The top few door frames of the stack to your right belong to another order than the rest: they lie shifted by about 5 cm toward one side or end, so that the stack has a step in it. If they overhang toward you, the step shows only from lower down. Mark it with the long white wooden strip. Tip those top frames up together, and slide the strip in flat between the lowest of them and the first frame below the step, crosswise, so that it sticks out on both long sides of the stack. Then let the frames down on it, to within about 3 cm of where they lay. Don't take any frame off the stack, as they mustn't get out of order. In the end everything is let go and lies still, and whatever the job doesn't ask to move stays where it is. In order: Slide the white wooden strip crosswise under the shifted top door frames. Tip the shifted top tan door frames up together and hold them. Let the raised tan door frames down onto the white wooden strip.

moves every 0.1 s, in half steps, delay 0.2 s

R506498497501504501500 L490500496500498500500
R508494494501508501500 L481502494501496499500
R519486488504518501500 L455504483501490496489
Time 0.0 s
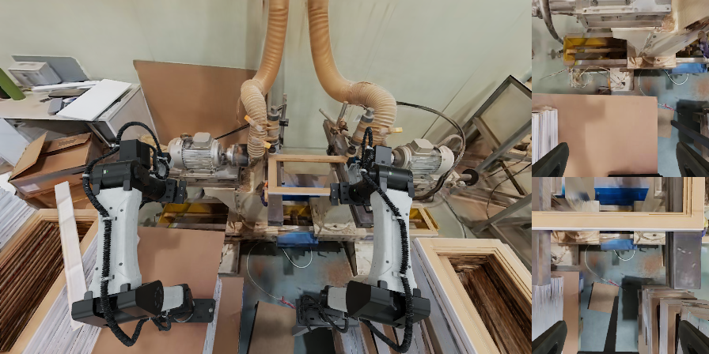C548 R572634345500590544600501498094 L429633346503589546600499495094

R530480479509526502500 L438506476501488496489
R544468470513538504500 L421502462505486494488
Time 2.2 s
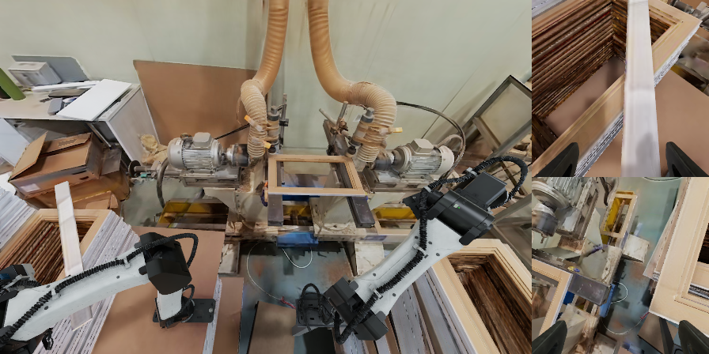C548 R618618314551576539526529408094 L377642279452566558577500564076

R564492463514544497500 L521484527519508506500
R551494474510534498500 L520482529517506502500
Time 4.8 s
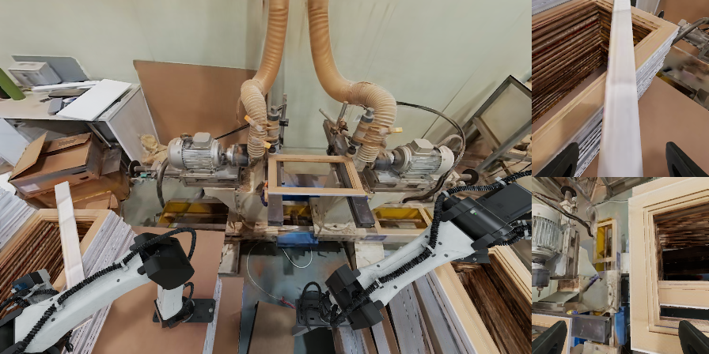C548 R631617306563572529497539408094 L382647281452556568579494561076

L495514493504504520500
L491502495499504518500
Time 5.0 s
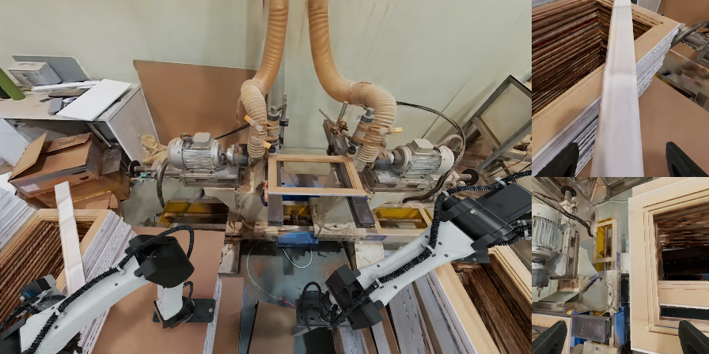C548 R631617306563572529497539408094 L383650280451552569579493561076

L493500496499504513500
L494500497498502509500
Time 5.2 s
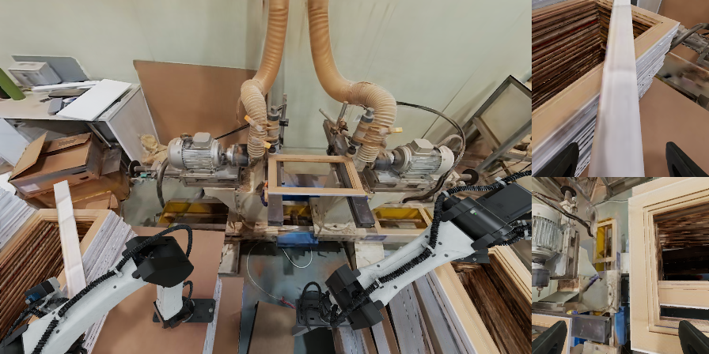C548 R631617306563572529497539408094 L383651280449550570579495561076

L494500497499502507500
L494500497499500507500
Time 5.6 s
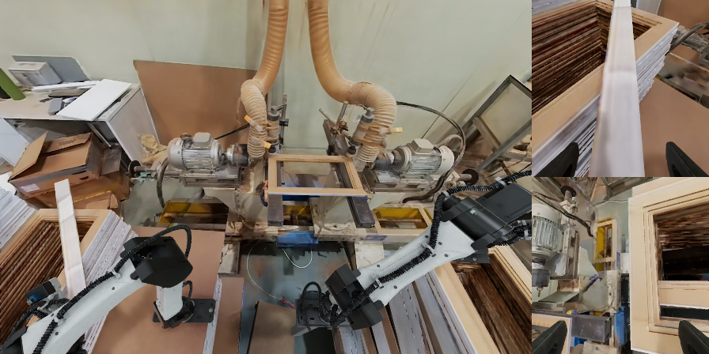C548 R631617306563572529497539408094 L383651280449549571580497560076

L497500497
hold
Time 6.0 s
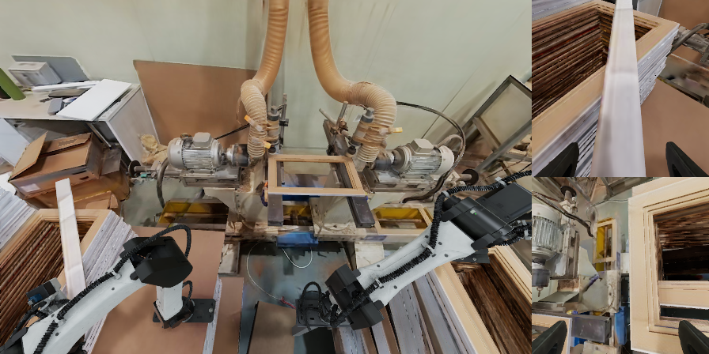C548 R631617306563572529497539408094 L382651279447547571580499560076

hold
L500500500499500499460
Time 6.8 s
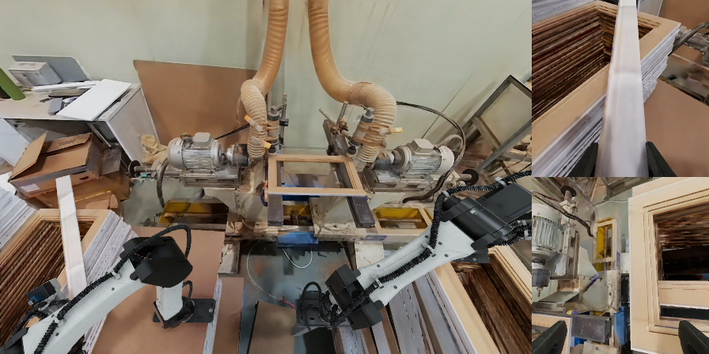C548 R631617306563572529497539408094 L382651279447547570580500560041

L501482501
L498464509
L491446516
L488440522
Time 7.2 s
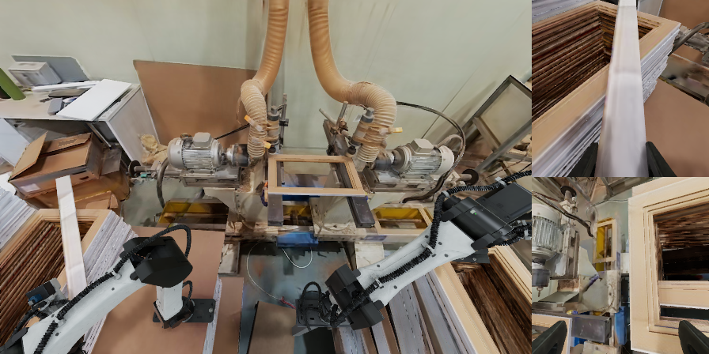C548 R631617306563572529497539408094 L382651279447548570580501560041

L488440527506500500490
L494452521507498501490
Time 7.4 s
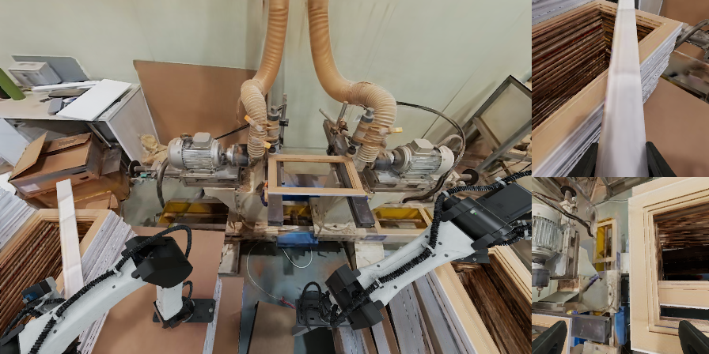C548 R631617306563572529497539408094 L381649279448550569580501560041

L496462516504498504490
L498468511503498506490
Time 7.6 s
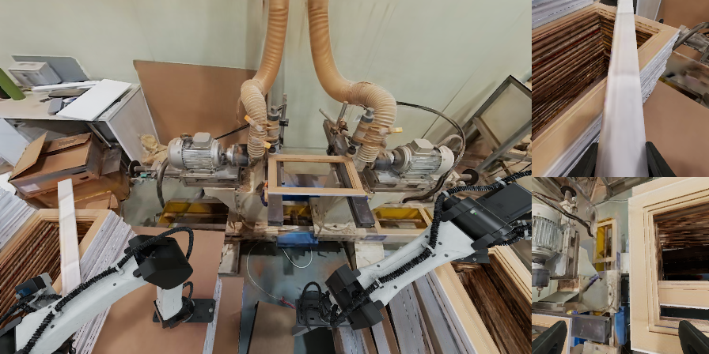C548 R631617306563572529497539408094 L380646280449550570580499560040

L498470511503500508490
L498470511502500510490
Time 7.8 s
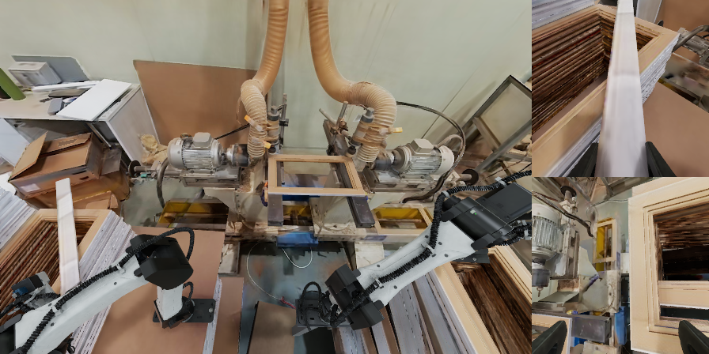C548 R631617306563572529497539408094 L380646281449551570580497560040

L498470511502500510490
L498472509502500510490
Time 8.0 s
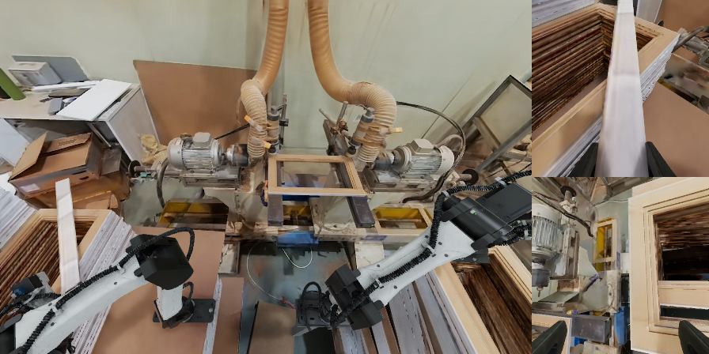C548 R631617306563572529497539408094 L380646281449551570579496561040

L496478507503500508490
L496486504506500505490
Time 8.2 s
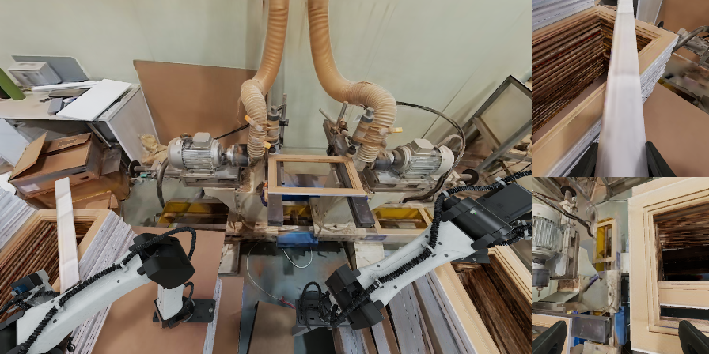C548 R631617306563572529497539408094 L380644281448551569580498561040

L496492504506500503490
L497494503
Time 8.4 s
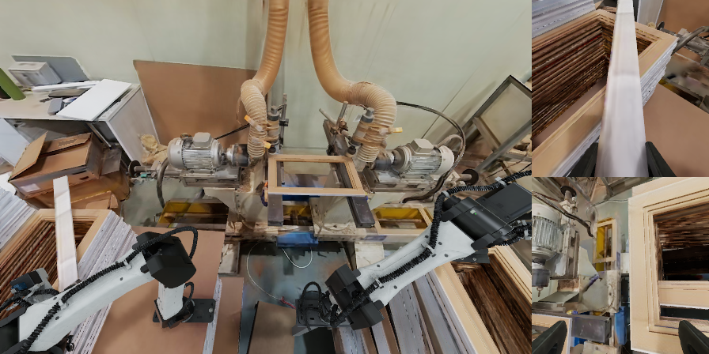C548 R631617306563572529497539408094 L380643282448550569580500561040

hold
hold
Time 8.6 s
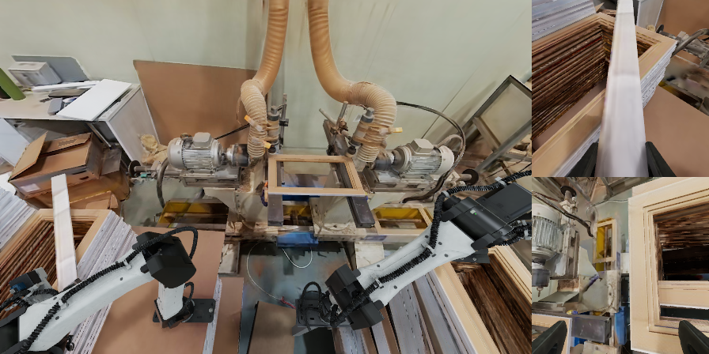C548 R631617306563572529497539408094 L380642282447549570580499561040

hold
hold
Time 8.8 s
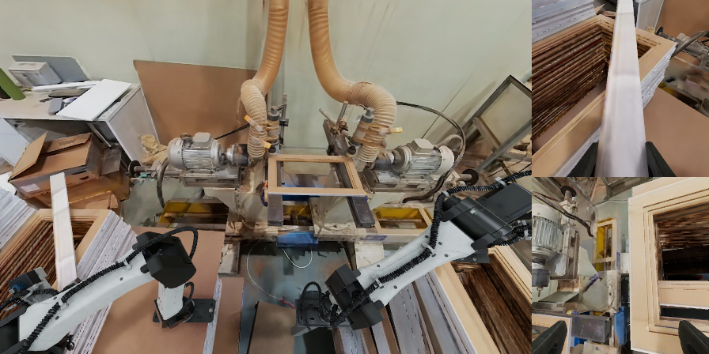C548 R631617306563572529497539408094 L380642282447548570580499561040

hold
hold
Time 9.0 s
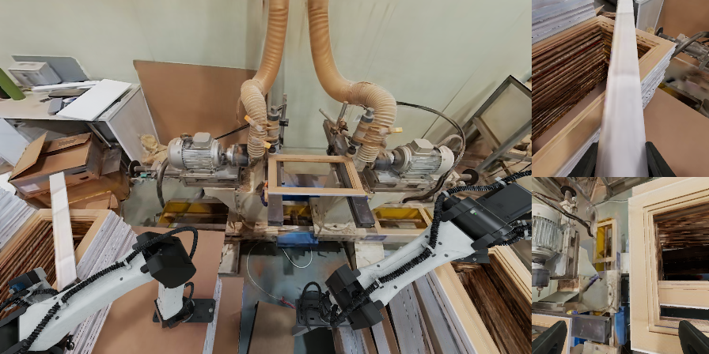C548 R631617306563572529497539408094 L380642282447548570580499561040

L502498507500504500490
L504492517501506501490
L507482539504514501490
L509472558507518504490
L513460572510522504490
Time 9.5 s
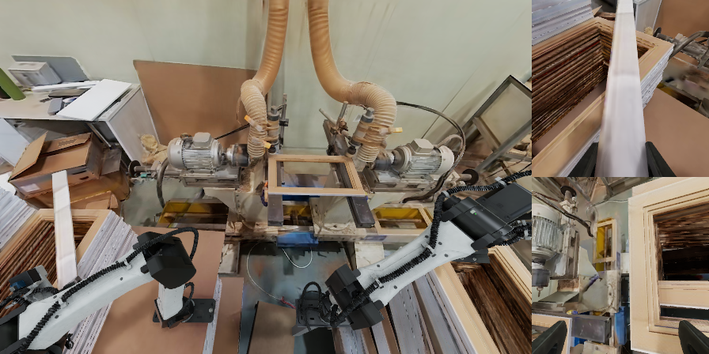C548 R631617306563572529497539408094 L380641284449548571581500559040

L514454576512522505490
L510454572510518507490
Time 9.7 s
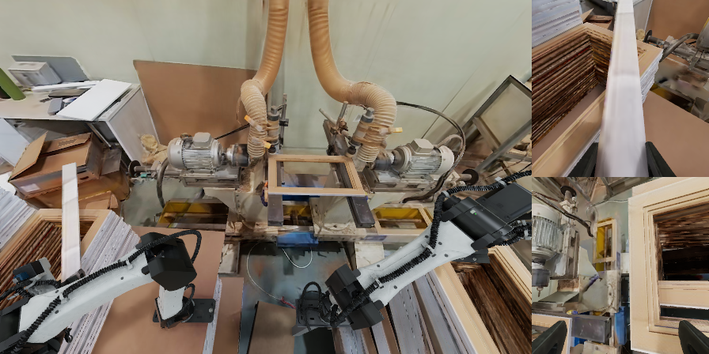C548 R631617306563572529497539408094 L381639289454546575585499553040

L510456569510518507490
L511454567512520508490
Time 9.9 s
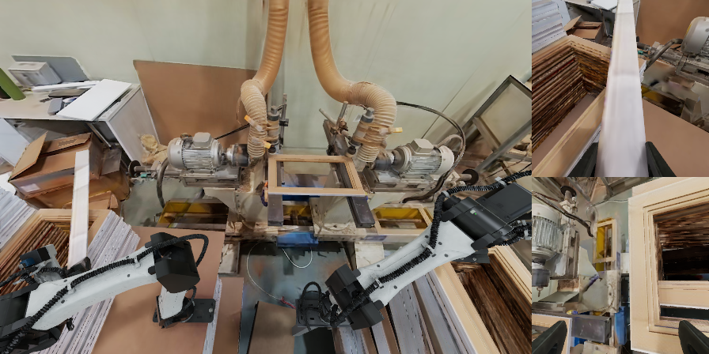C548 R631617306563572529497539408094 L383636296459544580589498546040

L511450567512520508490
L502462542509512508490
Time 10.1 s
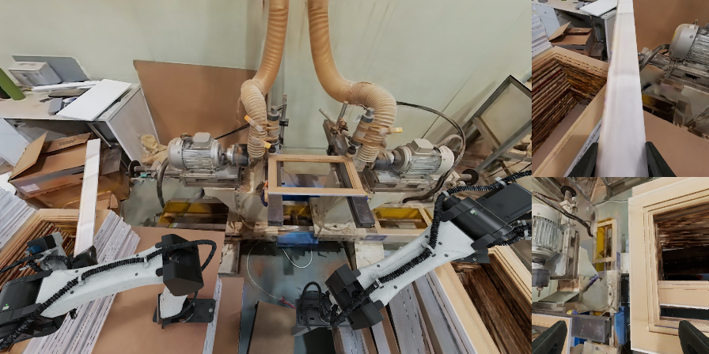C548 R631617306563572529497539408094 L385633302465541584592497540040

L509460541510512509490
L517456543510516509490
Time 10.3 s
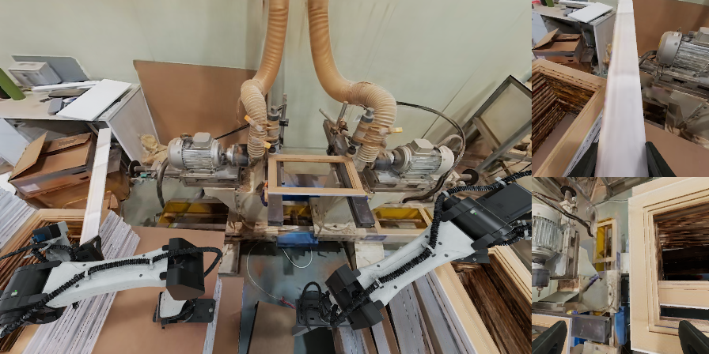C548 R631617306563572529497539408094 L387630308471539588594495533040

L528452555512522511490
L541444556513526512490
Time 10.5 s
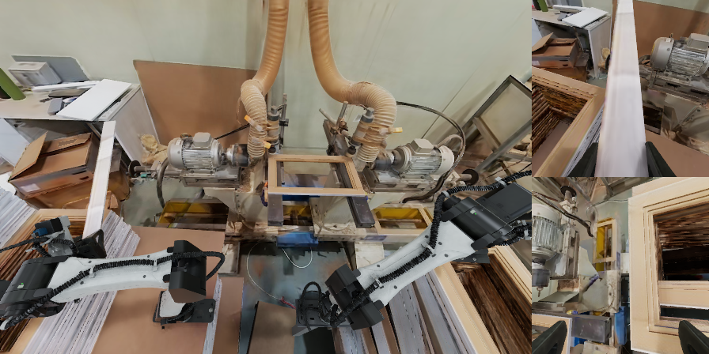C548 R631617306563572529497539408094 L388627312474536590595494530040

L546444550515524514490
L546444548515522514490
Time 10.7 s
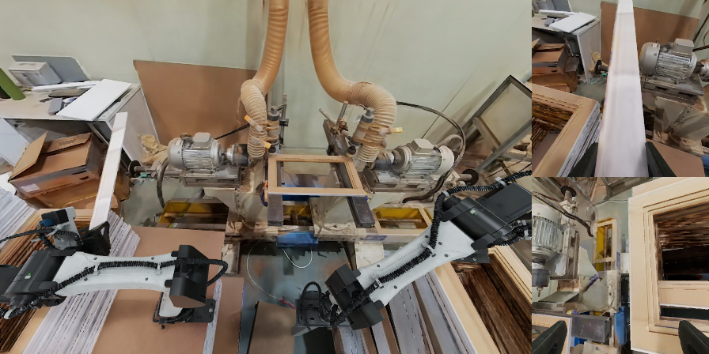C548 R631617306563572529497539408094 L392624317482533592597493522040

L528458531512514514490
L530458530513514512490
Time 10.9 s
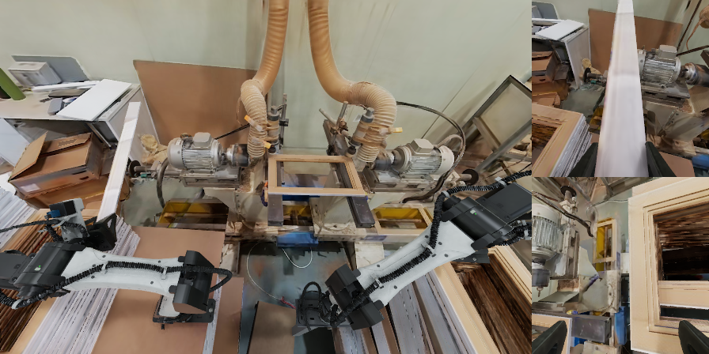C548 R631617306563572529497539408094 L397621321489530595599493514040

L532460533513516509490
L544458541513522509490
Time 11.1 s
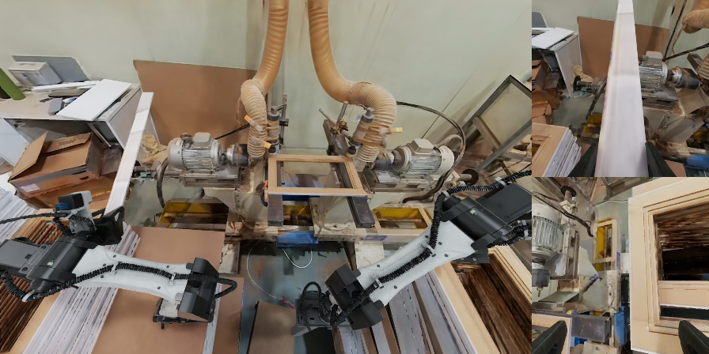C548 R631617306563572529497539408094 L402617324494526596599494508040

L528468531512516511490
L527470527512514508490
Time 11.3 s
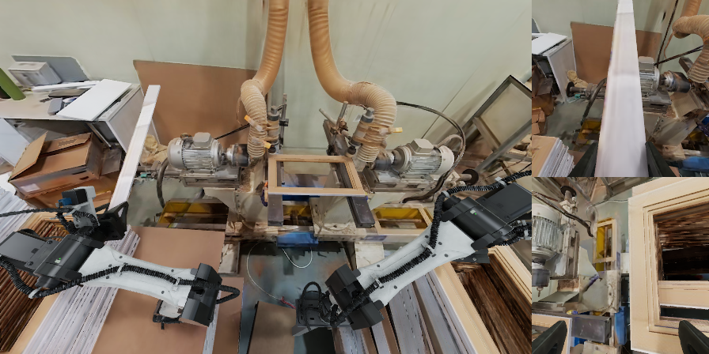C548 R631617306563572529497539408094 L407614327500523597600494501040

L528474529510516507490
L538474532513518507490
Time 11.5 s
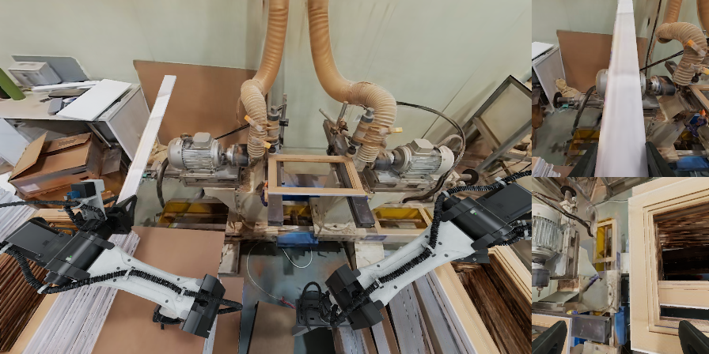C548 R631617306563572529497539408094 L412610329507519598600495494040

L548470531514520508490
L551466528516520509490
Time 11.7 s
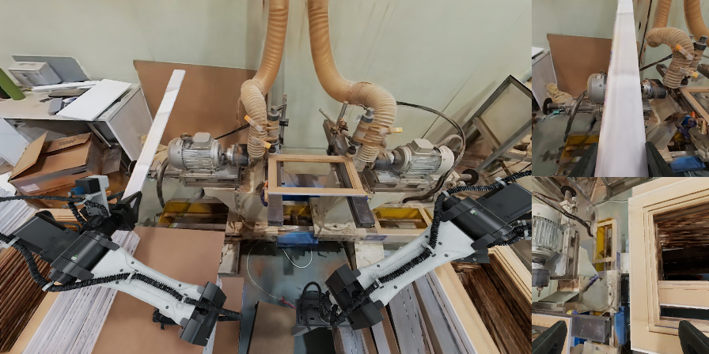C548 R631617306563572529497539408094 L417608332515517597599493486040

L542464525516518509490
L541468524517516508490
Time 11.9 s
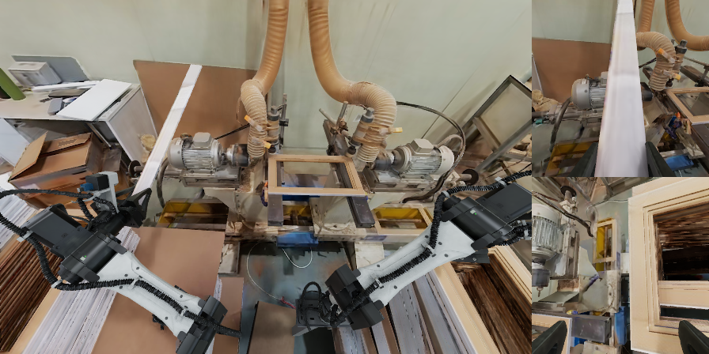C548 R631617306563572529497539408094 L424607333524514596597493477040

L545470522517516508490
L536474523516512506490
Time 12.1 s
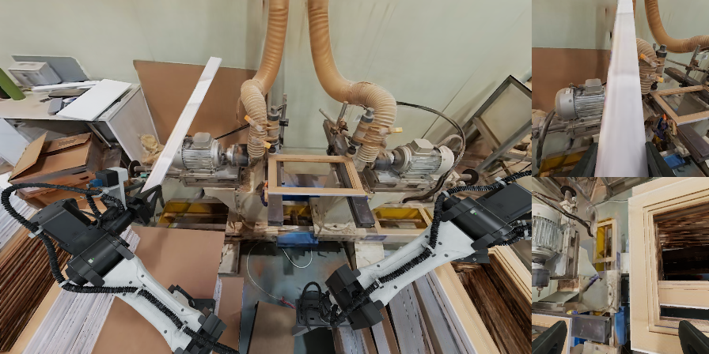C548 R631617306563572529497539408094 L431603334534510594594494467040

L539472522517510508490
L541474524517508508490
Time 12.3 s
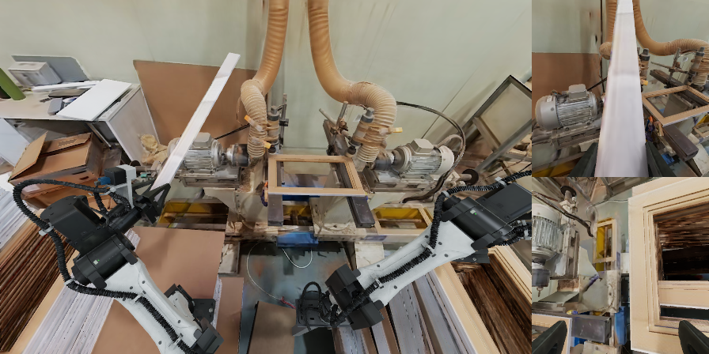C548 R631617306563572529497539408094 L438602334544507590590493456040

L532480527516504506490
L532482527517502508490
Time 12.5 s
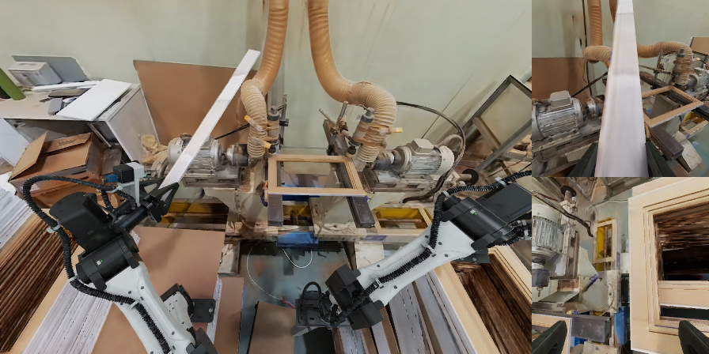C548 R631617306563572529497539408094 L445600334553505584584493447040

L534486528519502506490
L531488531517498505490
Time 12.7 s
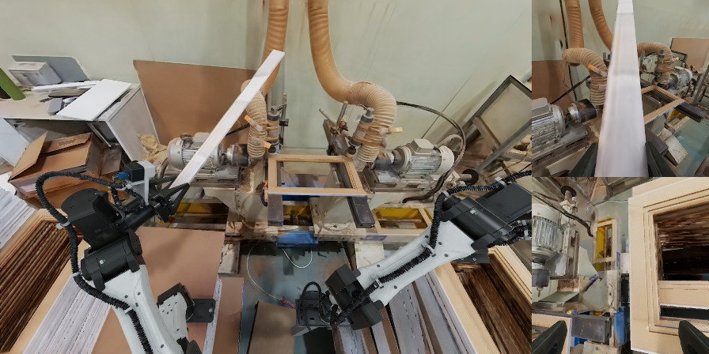C548 R631617306563572529497539408094 L452599333563504578578493437040

L534492531516498506490
L537494531516498506490
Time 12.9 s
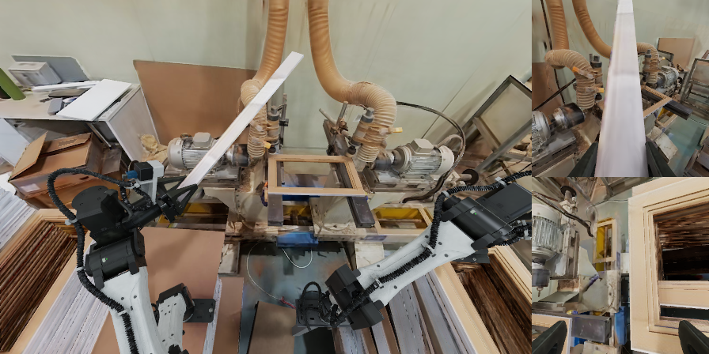C548 R631617306563572529497539408094 L458599332570503571571493430040

L534498534516496506490
L538502541516496506490
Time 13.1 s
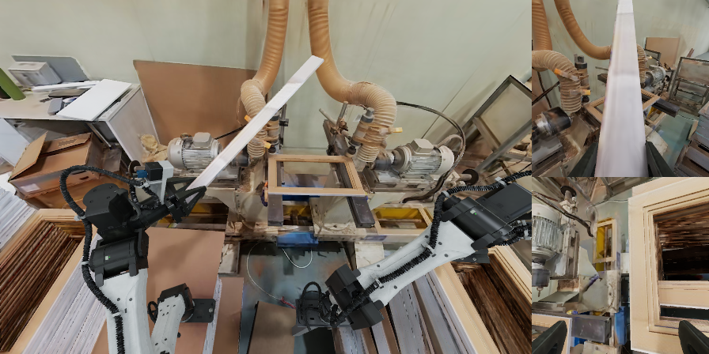C548 R631617306563572529497539408094 L464599331576503564564494424040

L542506546514496505490
L542508552514496505490
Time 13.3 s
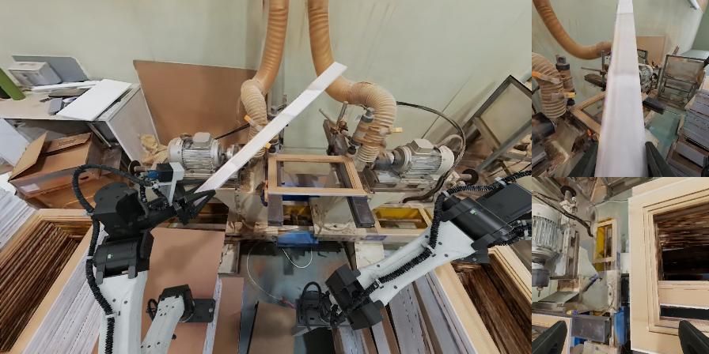C548 R631617306563572529497539408094 L471599329582503557557494418040

L543512556516494504490
L548512560519492503490
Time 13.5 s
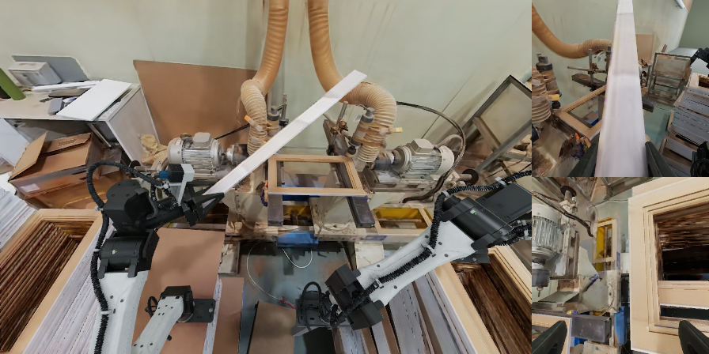C548 R631617306563572529497539408094 L477601327587504549549493413040

L552510559520492505490
L555510561523490505490
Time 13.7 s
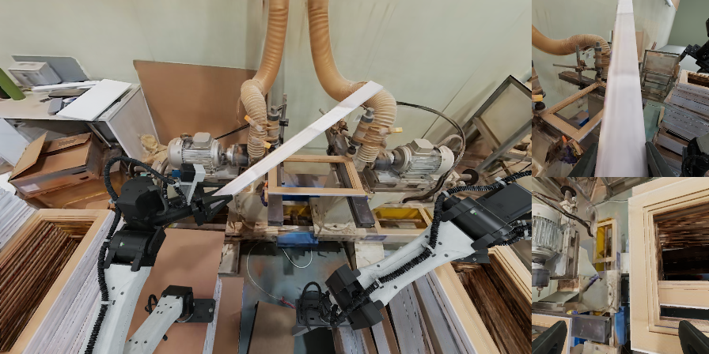C548 R631617306563572529497539408094 L482603328590506542543491410040

L556510563524488503490
L559512565527488503490
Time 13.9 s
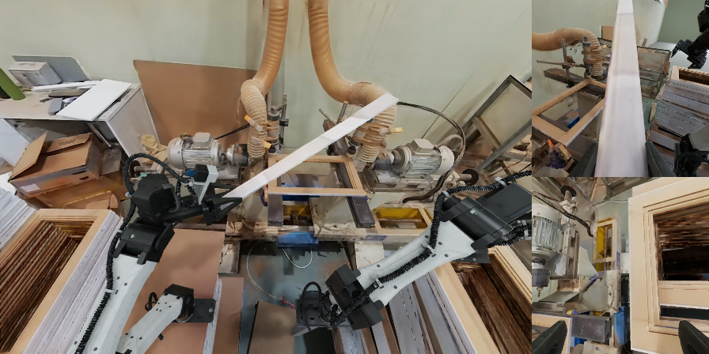C548 R631617306563572529497539408094 L489606328593508535536489407040

L535500562527482500490
L537500566528480499490
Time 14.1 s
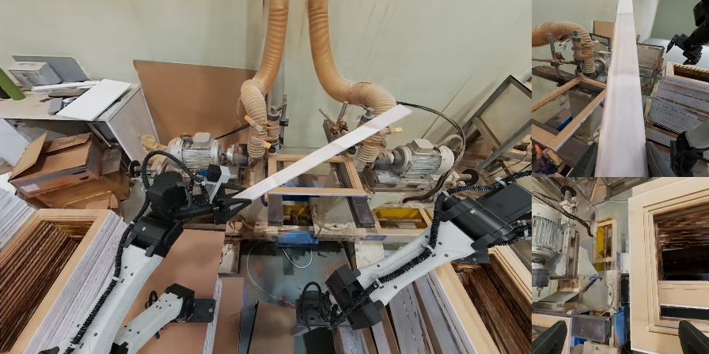C548 R631617306563572529497539408094 L495609328595510530531488406040

L544502565528480499490
L561504561531486499490
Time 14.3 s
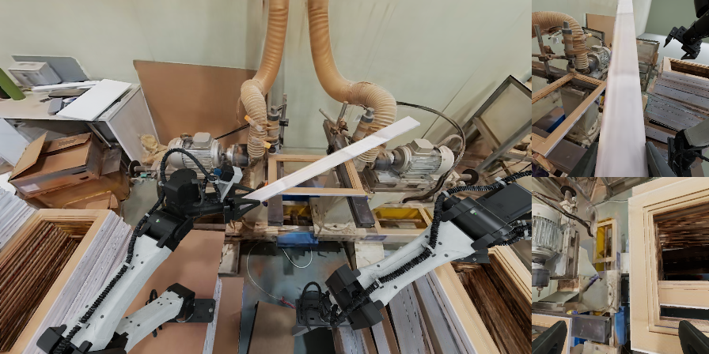C548 R631617306563572529497539408094 L500613331596513527528487405040

L546502559530484497490
L545502563530484497490
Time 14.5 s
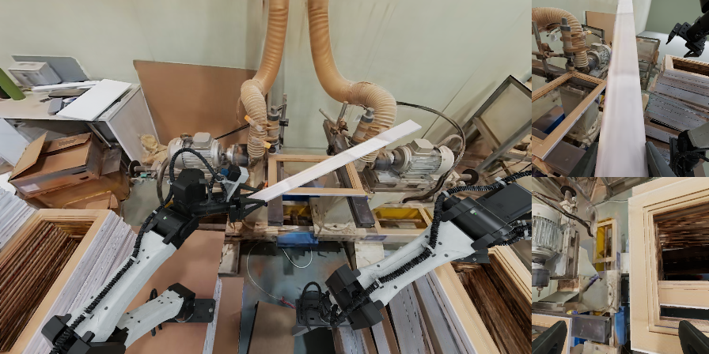C548 R631617306563572529497539408094 L504615331596514524526487404040

L552500564531484496490
L568504565531488496490
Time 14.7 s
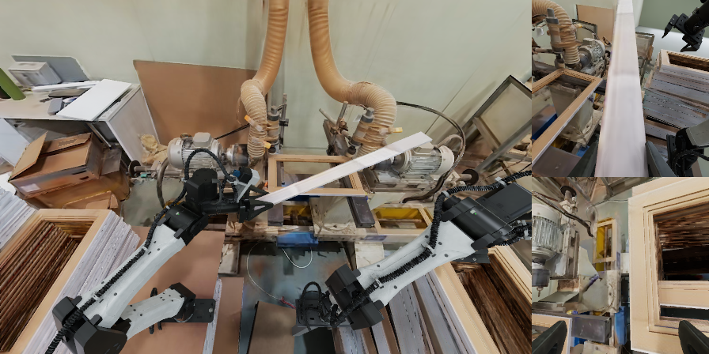C548 R631617306563572529497539408094 L509618332597517520523486404040

L553492560529486495490
L551482560532486492490
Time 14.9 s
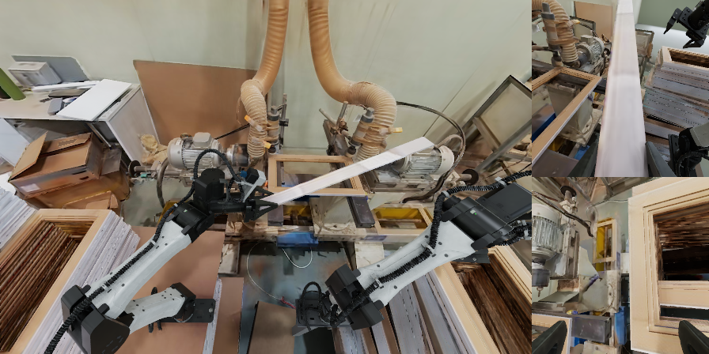C548 R631617306563572529497539408094 L514622333597519518520486403040

L558472561535488489490
L575472561536492487490
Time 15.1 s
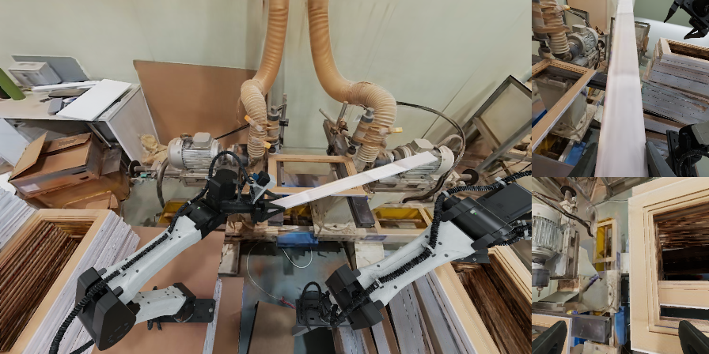C548 R631617306563572529497539408094 L519627334597522514518484403040

L556466557536488487490
L556468554535488489490
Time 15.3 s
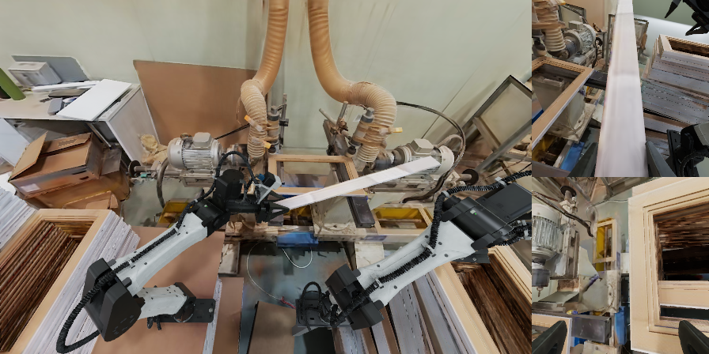C548 R631617306563572529497539408094 L524630335597523511515484402040

L562464554536490487490
L573466554536492487490
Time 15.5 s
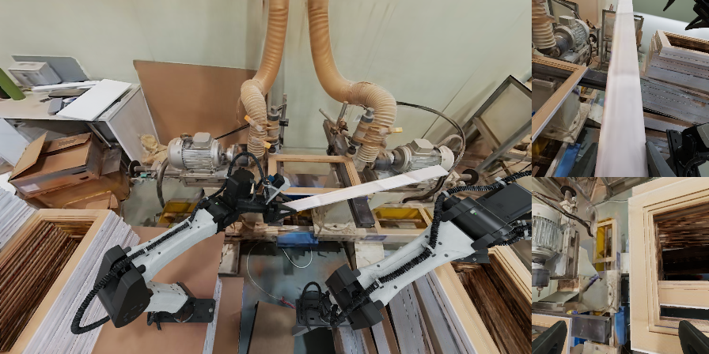C548 R631617306563572529497539408094 L529633335597525507511483402040

L581480548534494490490
L582488543532494492490
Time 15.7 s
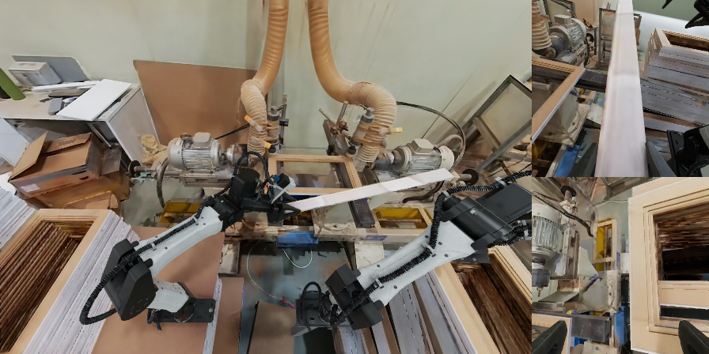C548 R631617306563572529497539408094 L533634336597525504509484402040

L571480544532490489490
L564476543532490489490
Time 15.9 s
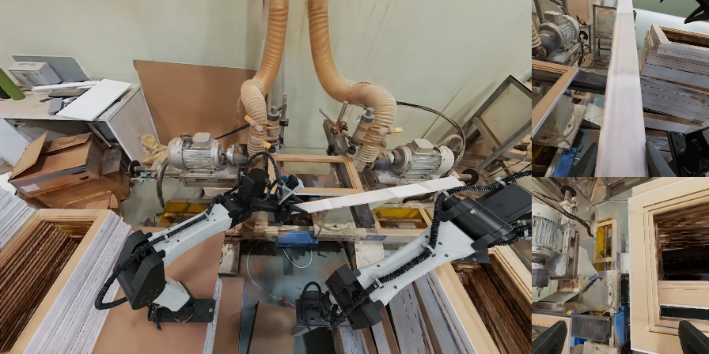C548 R631617306563572529497539408094 L539636336596527500504484401040

L558474543532488489490
L557470544532488489490
